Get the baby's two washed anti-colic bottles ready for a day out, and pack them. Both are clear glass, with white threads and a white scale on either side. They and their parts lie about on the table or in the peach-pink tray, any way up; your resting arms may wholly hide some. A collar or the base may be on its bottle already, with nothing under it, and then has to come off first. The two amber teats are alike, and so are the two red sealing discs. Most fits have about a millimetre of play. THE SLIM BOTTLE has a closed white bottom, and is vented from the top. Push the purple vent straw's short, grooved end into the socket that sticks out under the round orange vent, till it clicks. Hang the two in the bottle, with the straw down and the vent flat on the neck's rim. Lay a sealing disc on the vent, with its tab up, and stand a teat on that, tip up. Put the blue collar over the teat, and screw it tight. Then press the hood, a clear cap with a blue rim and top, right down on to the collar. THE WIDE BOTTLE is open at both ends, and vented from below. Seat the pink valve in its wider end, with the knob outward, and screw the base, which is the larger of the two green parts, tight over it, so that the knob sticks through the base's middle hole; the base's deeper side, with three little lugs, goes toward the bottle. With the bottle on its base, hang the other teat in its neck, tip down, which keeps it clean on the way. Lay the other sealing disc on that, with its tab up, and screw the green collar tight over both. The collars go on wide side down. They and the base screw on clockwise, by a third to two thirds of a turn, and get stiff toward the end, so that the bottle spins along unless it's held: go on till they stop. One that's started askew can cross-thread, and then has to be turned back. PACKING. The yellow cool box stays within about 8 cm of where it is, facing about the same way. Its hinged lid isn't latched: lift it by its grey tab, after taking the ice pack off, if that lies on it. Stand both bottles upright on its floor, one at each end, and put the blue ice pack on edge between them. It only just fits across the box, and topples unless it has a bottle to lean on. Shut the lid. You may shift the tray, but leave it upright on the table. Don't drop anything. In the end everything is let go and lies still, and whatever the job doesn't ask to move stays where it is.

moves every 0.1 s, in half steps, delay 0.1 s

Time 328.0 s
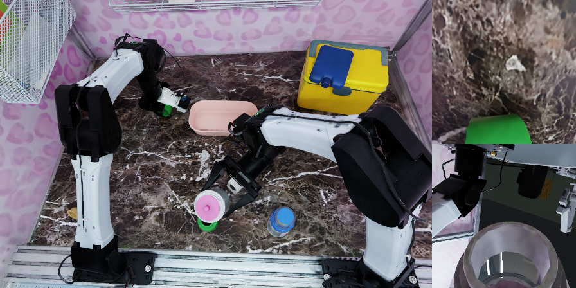C562 R489633285426515434567515428066 L442665374497600495474495404022

L500502500500500500479
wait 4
L500502500500500500540
L500502500500500500540
L502502500500500500540
L501498504500500498533
L501498504500500498527
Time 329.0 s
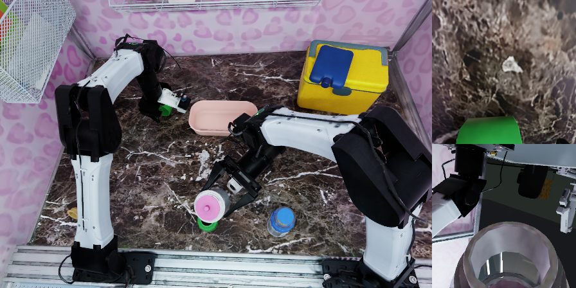C562 R489633285426515434567515428066 L442666373497600495474494404073

L501498504500500498511
hold
hold
hold
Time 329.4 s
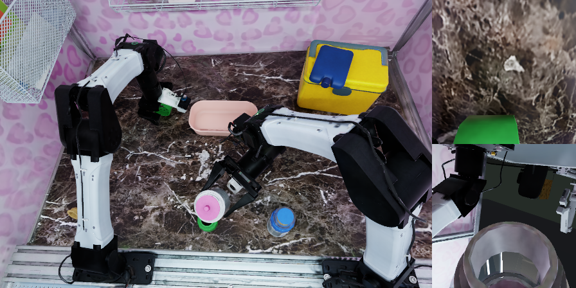C562 R489633285426515434567515428066 L442665374497600495474495404091

hold
L501506496
L501506494
L501506494
L501506496
L499506496
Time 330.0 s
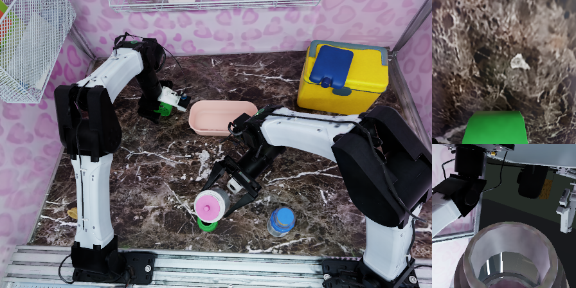C562 R489633285426515434567515428066 L442665374497600496474496404091

L499506496
L498506498
L498506498
L498506498
L500506498
L500506498
L500506498
L500506498
L500506498
L500504498
L500504498
L500506498
L500504498
L500504498
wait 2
